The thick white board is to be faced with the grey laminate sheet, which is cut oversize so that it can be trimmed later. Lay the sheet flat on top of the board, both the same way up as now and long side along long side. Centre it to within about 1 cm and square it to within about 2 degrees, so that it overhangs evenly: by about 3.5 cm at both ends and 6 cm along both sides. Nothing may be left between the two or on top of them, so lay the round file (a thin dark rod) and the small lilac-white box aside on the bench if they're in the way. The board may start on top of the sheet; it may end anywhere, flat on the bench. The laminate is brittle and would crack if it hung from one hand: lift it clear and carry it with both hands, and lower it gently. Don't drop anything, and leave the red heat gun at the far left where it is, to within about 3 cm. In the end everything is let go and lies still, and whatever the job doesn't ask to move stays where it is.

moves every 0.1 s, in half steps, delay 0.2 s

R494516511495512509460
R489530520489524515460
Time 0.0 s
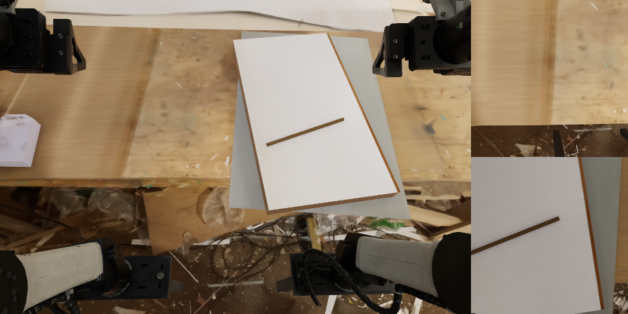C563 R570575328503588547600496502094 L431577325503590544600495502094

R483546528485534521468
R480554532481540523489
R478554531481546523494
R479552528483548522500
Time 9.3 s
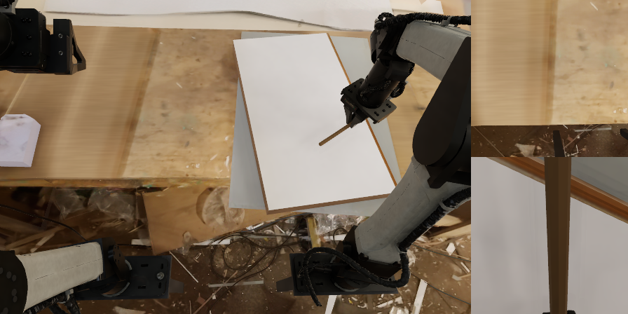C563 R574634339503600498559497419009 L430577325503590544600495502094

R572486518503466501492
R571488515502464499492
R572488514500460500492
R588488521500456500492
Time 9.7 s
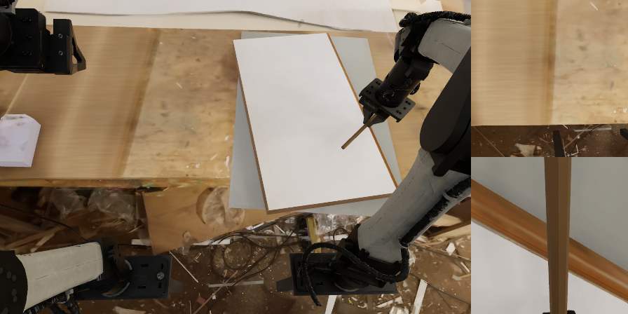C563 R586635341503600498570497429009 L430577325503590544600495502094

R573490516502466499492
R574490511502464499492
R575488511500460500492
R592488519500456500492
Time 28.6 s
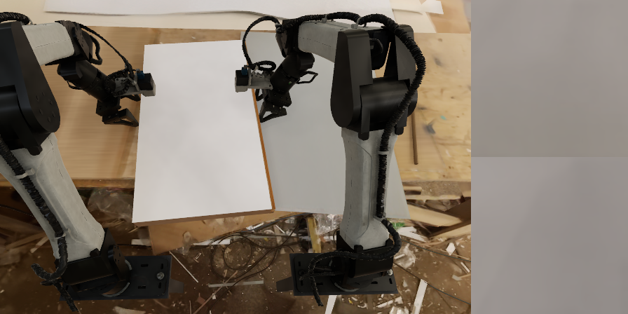C563 R516648366454589492492505600075 L434648356538593504512500401076

R351466495511490532500 L473506492491512499500
R339464496511490532500 L461508494490512506500
R351464500511490532500 L475508491489512504500
R347462501512488534500 L471512488489510509500
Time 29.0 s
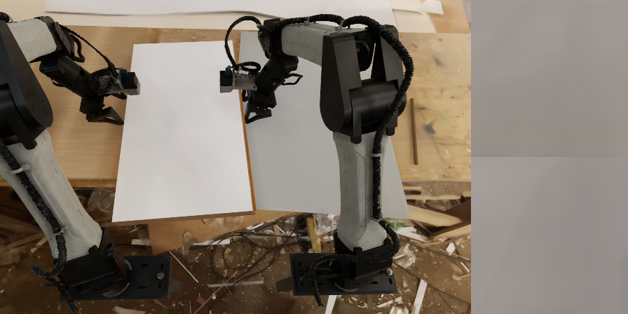C563 R506648365454589493494505600075 L425647357536593504510501400076

R338460500512488534500 L464516485487508510500
R354462503512488534500 L479516485487506505500
R339464502512488536500 L465518482487504510500
R357470504511488537500 L480520482484504504500
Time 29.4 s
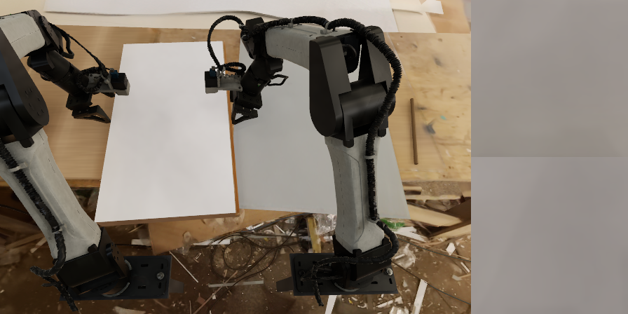C563 R498647364455589494495504600075 L416647358528596504506503400076

R352472502511488537500 L476520484485504506500
R347476506512490534500 L459522489485502510500
R342480510511492532500 L441522492485498517500
R356484511511490532500 L453522491486498512500
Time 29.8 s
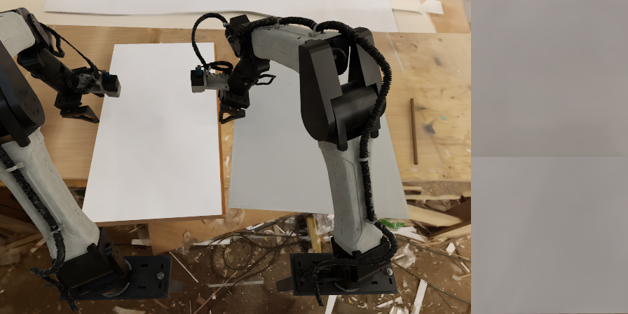C563 R490645363455589496495502600075 L409646358521598504505503400076

R358488512510492530500 L445524492484498515500
R382490511509492529500 L468524491484500509500
R384496512508494525500 L453524491486496514500
R383498510508496520500 L436522487486492519500
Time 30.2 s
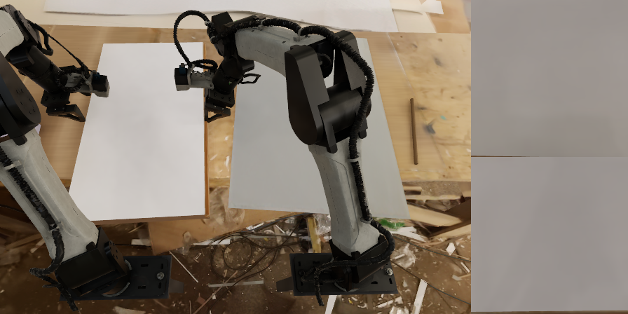C563 R481643363454589497495501600075 L400646359512599504507503400076

R388500511508496520500 L434522486486492519500
R386502505510496520500 L426522489486488514500
R388504500507496519500 L419520485487486510500
R411510504507496517500 L436520485488488507500
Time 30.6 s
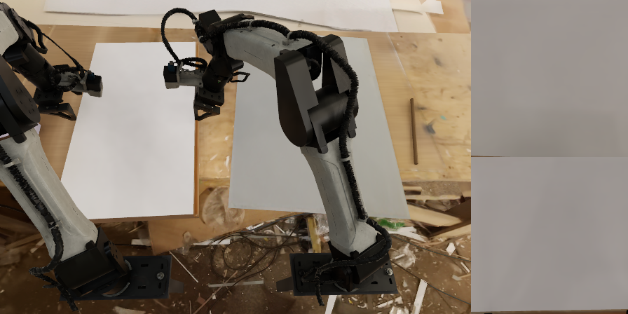C563 R475642364453588498497500600075 L393647360506600503509503400076

R429516505507496512500 L459520480487492505500
R463526509504498505500 L484520476484498504500
R484534513504502499500 L492520480484500502500
R495540515502504495500 L493520481484500502500
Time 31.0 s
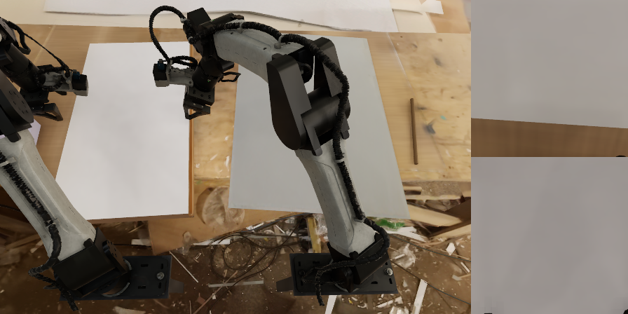C563 R470641364453588500499499600075 L384647359503600504515503401076

R505542517503506490500 L493520481486500503500
R512544519502506488500 L491520484486500503500
R516542517503504490500 L487518484486498503500
R518540519503502492500 L482518483486496503500
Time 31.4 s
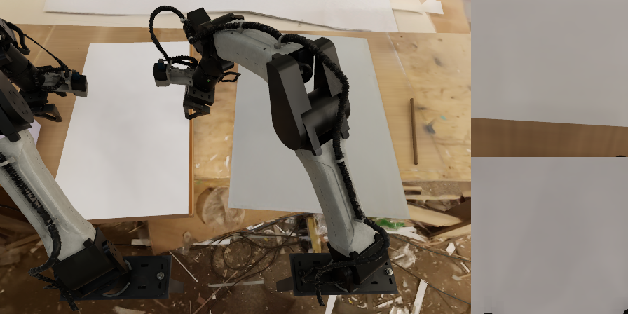C563 R470641364453588500500500600075 L384647358504600502515502401076

R518540517503502492500 L481516486486496503500
R526534516503502492500 L480512487488496503500
R529526514503500492500 L477506486488496503500
R522522511504500494500 L479508485488496503500
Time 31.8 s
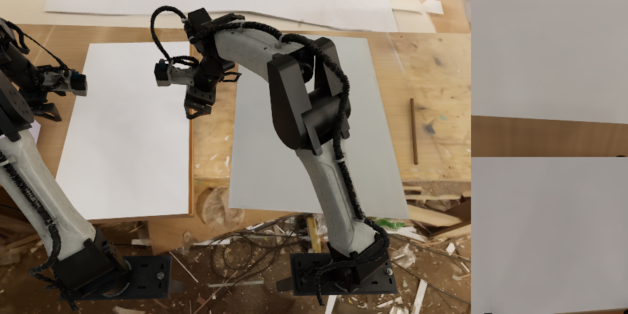C563 R472642364454589501501500600075 L384646359504600502515501401076

R511516511505498496500 L481514484486498503500
R500508511506496500500 L486520482486498503500
R496502512507496501500 L488524481486498502500
R496502512507496501500 L488522481486498503500
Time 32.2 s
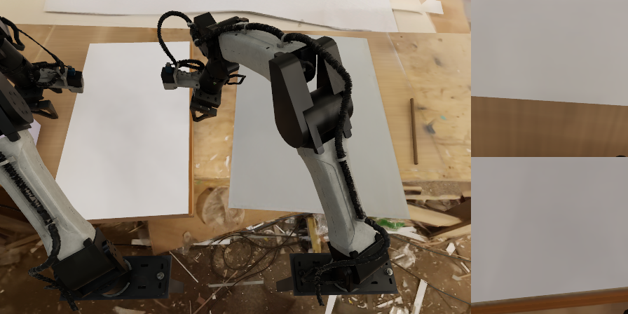C563 R475645364458591500504501600075 L383644359503600502516502401076

R496502512507496501500 L489522483486498503500
R496502512507496501500 L490518485488498503500
R496502510505496502500 L492510490494498502500
R497502508 L493500494
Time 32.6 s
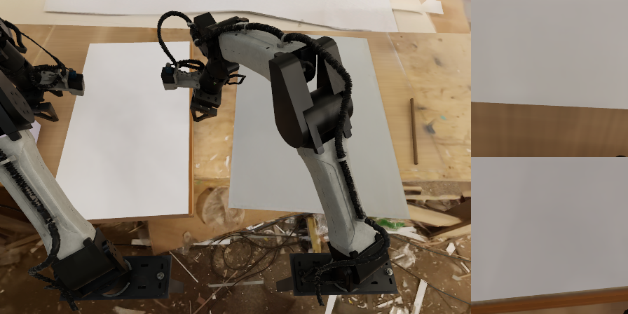C563 R475645364458591501503501600075 L382647358503600498516498401076

R497502508 L495496498
R497502508 L500496500
R497502508 L503496501
R497502508 L503498501
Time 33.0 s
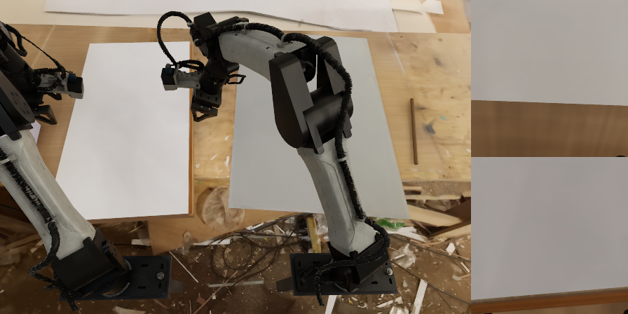C563 R475645365458591501501500600075 L381648356502600496516496401076

R498502505 L503498501
R497502503 L503498501
R496502501 L503498501
hold
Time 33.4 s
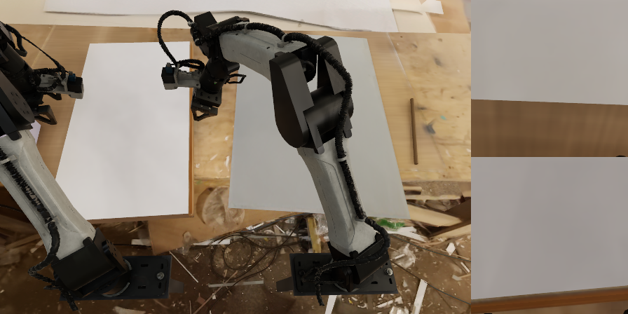C563 R475645365458591502501499600075 L381648356502600496516496401076

L501496502
R496498501 L501494504
R496496501 L500494504
L500494506
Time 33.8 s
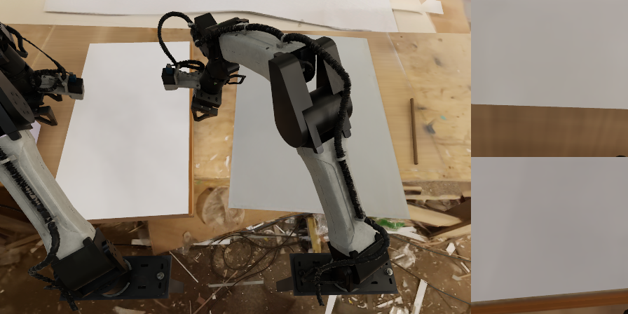C563 R475645365458591501501499600075 L381648356502600495516495401076

L500494504
L500494506
L500494504
R498506484500494500500 L511500496501500497500
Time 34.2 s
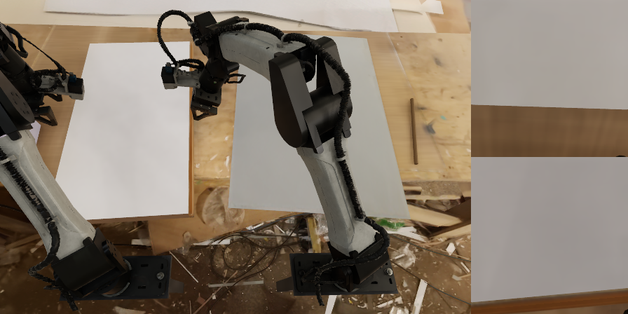C563 R475645366457590502501499600075 L381648356502600495516495401076

R496510469500488500500 L522506485502500495500
R489514461500486500500 L536506481501502493500
R484512455498486501500 L541502490506504493500
R457486463504484509500 L535494505508504493500
R436470470506482519500 L531494513508504493500
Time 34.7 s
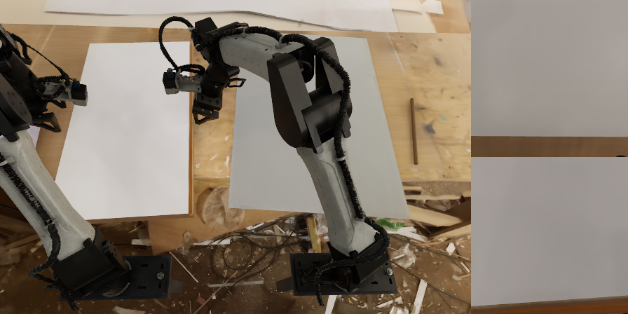C563 R476648364458591500499500600075 L384650351505600493516492402076

R427458473507482527500 L533494517507504491500
R407448473508480536500 L535496512504504490500
R381440468508478540500 L525494507503502490500
R357434465509478544500 L511494506501500491500
